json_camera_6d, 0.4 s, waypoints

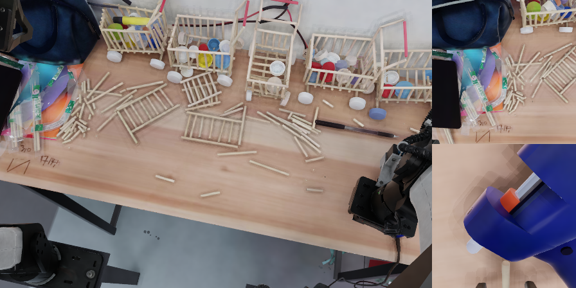R 269 130 664, -1 37 93, 91 38 -14, 25. L -294 -156 480, 8 -7 99, 98 19 -7, 94. Camera 683, 0 -37 -93
{"right": {"position": [0.269, 0.130, 0.664], "rotation": [0.406, -0.849, 0.337, 0.914, 0.380, -0.144], "gripper": 0.025}, "left": {"position": [-0.294, -0.156, 0.480], "rotation": [0.183, -0.979, -0.089, 0.980, 0.189, -0.068], "gripper": 0.094}}

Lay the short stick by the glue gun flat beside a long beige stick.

{"right": {"position": [0.269, 0.131, 0.668], "rotation": [0.407, -0.849, 0.336, 0.914, 0.380, -0.145], "gripper": 0.026}, "left": {"position": [-0.294, -0.156, 0.480], "rotation": [0.183, -0.979, -0.089, 0.980, 0.189, -0.068], "gripper": 0.094}}
